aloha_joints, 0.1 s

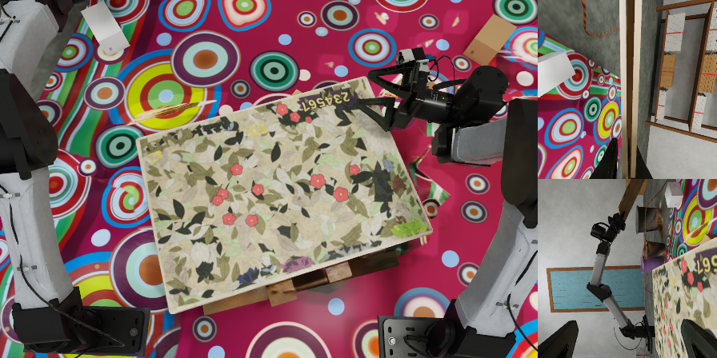R joints -5 130 57 71 -81 90, 433 -183 323, 24 97 -1, -2 0 -100, 92. L joints 7 150 133 -10 -15 -93, 700 440 347, 82 36 -44, 44 10 89, 12. Camera 50 -21 938, 32 2 -95, 3 -100 -2
[0.123, 2.614, 2.316, -0.176, -0.257, -1.617, 0.12, -0.091, 2.269, 1.001, 1.242, -1.420, 1.569, 1.00]

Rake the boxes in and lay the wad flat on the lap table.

[0.123, 2.769, 2.432, -0.308, -0.253, -1.627, 0.00, -0.091, 2.269, 1.001, 1.242, -1.420, 1.569, 1.00]
